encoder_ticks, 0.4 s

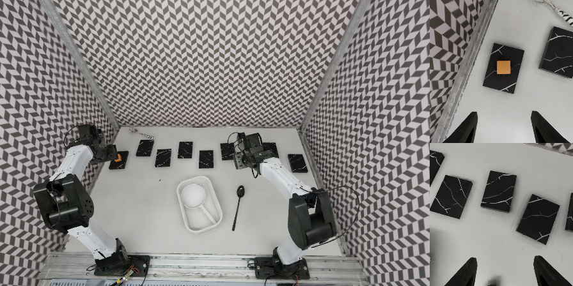R joints 18 94 70 -28 0 0, 416 -172 144, 58 18 -80, 31 -95 1, 63. L joints 20 103 84 -41 0 0, 423 457 135, 46 16 -87, 33 -94 0, 64. Camera -104 -59 890, 63 2 -78, 2 -100 -1
2253,3112,2843,1726,2053,2044,63,2273,3215,2999,1580,2048,2049,64

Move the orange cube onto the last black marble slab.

2253,3112,2843,1726,2053,2044,64,2273,3217,3001,1568,2048,2049,64
